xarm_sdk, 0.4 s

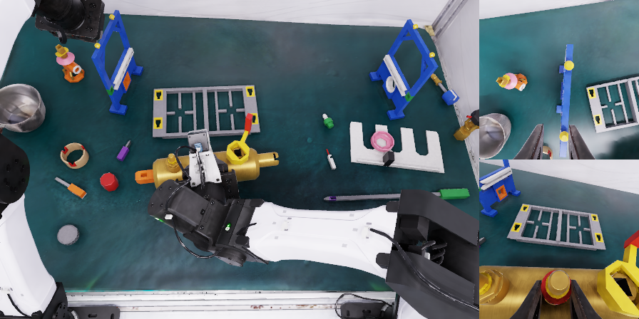R 282 51 113, 88 9 -46, 13 -99 6, 29. L 505 270 217, 47 -4 -88, -16 -99 -4, 23. Camera -14 21 724, 44 -5 -90, -2 -100 5
right.set_servo_cartesian([282.1, 51.1, 112.9, 172.1, -62.5, 14.7])
right.set_gripper_position(270)
left.set_servo_cartesian([504.5, 270.2, 217.4, -177.5, -28.1, -10.3])
left.set_gripper_position(208)

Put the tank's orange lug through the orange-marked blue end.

right.set_servo_cartesian([282.1, 51.0, 112.8, 172.2, -62.6, 14.5])
right.set_gripper_position(0)
left.set_servo_cartesian([517.2, 260.8, 211.1, -179.7, -29.8, -11.7])
left.set_gripper_position(207)
